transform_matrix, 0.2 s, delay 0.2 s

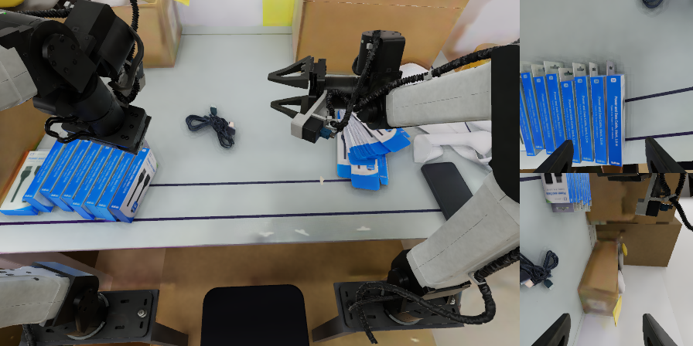R 348 -62 189, 20 97 -13, 5 12 99, 60. L 263 215 160, 34 12 -93, -21 -95 -21, 60. Camera -75 -8 554, 55 -4 -83, -4 -100 2
right matrix: -0.978 0.054 0.201 0.348 0.206 0.118 0.971 -0.062 0.028 0.992 -0.127 0.189; gripper: 0.060
left matrix: 0.915 -0.214 0.341 0.263 -0.269 -0.955 0.125 0.215 0.299 -0.206 -0.932 0.160; gripper: 0.060

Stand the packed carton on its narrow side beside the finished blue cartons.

done
